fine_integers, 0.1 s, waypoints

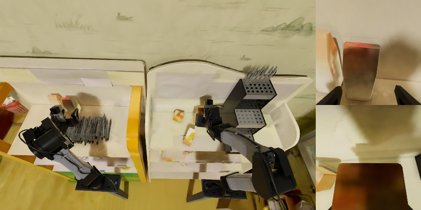R 352 -218 94, 68 3 -73, -1 -100 -5, 60. L 344 530 103, 99 4 -15, 6 -99 10, 79. Camera -106 34 910, 54 0 -84, 5 -100 2
35231,-21849,9363,-28863,399,-11368,6028,34363,53001,10312,23467,1719,20237,7916

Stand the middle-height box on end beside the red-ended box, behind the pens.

31807,-17280,17451,-24726,2049,-12137,1971,32561,46410,14819,21480,6366,18229,9164
